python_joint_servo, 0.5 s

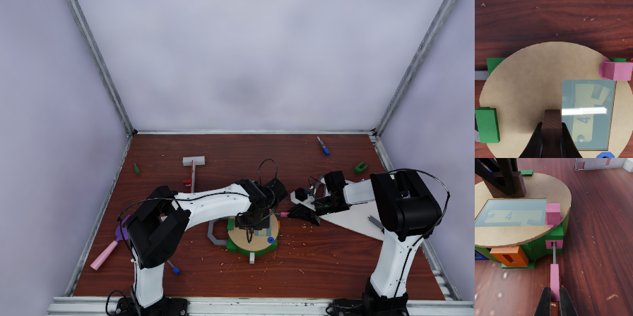R joints 6 111 49 -13 -60 -71, 305 -119 35, 2 88 -48, 100 -4 -3, 7. L joints -54 107 76 -50 -11 -51, 251 20 72, 26 -1 -97, -4 -100 0, 16. Camera -155 47 862, 66 2 -75, 1 -100 -2
right.servo_j([0.113, 1.936, 0.857, -0.230, -1.051, -1.239])
right.gripper.move(0.007)
left.servo_j([-0.936, 1.864, 1.333, -0.876, -0.195, -0.889])
left.gripper.move(0.016)

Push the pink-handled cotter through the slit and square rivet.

right.servo_j([0.166, 1.929, 0.851, -0.157, -1.038, -1.154])
right.gripper.move(0.000)
left.gripper.move(0.000)
